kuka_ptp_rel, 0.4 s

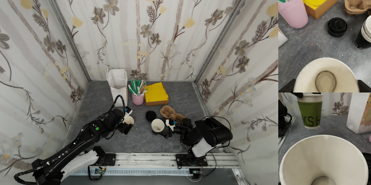R joints 15 94 3 75 -64 -14, 193 -98 94, 20 97 -13, 98 -20 -1, 82. L joints -44 48 46 -44 -2 -3, 191 127 192, 52 -45 -72, -66 -75 0, 88. Camera -128 56 883, 63 -1 -78, 0 -100 1

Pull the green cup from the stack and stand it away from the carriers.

R: GRIP(79.4)
L: PTP_REL {A1 12.70, A2 -10.02, A3 -9.57, A4 0.16, A5 4.94, A6 4.88}
L: GRIP(84.5)
